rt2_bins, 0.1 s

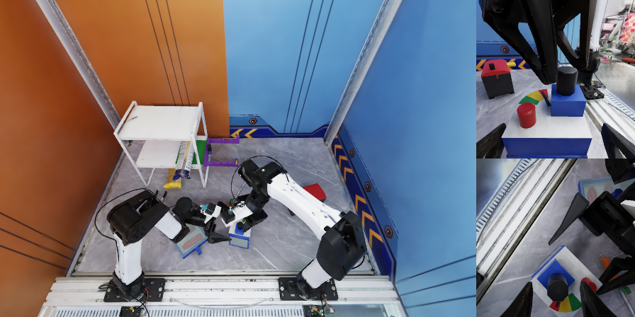R 172 -71 180, -27 42 -87, 84 55 1, 47. L 189 -37 120, -23 -97 -1, -97 23 3, 97. Camera -125 -63 879, 64 0 -76, -1 -100 -1

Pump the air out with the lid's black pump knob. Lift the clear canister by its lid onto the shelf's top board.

0 128 128 127 128 128 128 133 127 126 128 129 128 128 1
